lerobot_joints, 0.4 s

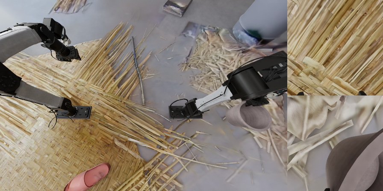R joints -76 94 62 -42 17 7, 35 -708 177, -22 -33 -92, -97 -4 25, 16. L joints -2 90 70 -57 -3 -14, 327 363 222, 24 6 -97, 20 -98 -1, 59. Camera -128 -91 746, 36 0 -93, 0 -100 0
{"right_j1.pos": -76.0, "right_j2.pos": 93.9, "right_j3.pos": 61.8, "right_j4.pos": -42.2, "right_j5.pos": 17.0, "right_j6.pos": 6.7, "right_grip.pos": 17, "left_j1.pos": -1.8, "left_j2.pos": 89.9, "left_j3.pos": 70.0, "left_j4.pos": -56.8, "left_j5.pos": -3.5, "left_j6.pos": -13.6, "left_grip.pos": 63}

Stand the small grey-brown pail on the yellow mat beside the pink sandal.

{"right_j1.pos": -58.1, "right_j2.pos": 84.6, "right_j3.pos": 66.2, "right_j4.pos": -54.9, "right_j5.pos": 16.4, "right_j6.pos": 5.9, "right_grip.pos": 0, "left_j1.pos": -1.8, "left_j2.pos": 89.9, "left_j3.pos": 70.0, "left_j4.pos": -56.8, "left_j5.pos": -3.5, "left_j6.pos": -13.6, "left_grip.pos": 63}
